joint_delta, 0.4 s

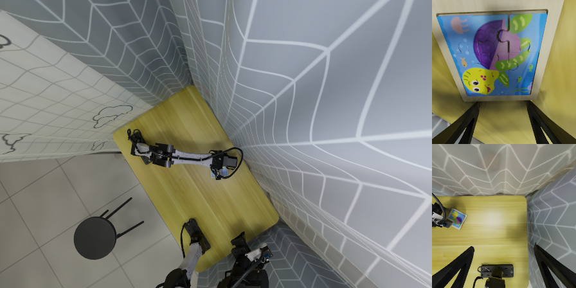R joints -12 78 100 -85 -5 -11, 272 -354 311, 47 -1 -88, -1 -100 1, 92. L joints -40 136 111 -66 1 78, 347 13 15, -1 -1 -100, -88 48 0, 73. Camera 368 55 1078, 2 3 -100, 84 -54 0

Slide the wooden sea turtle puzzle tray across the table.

L476529517493504480499
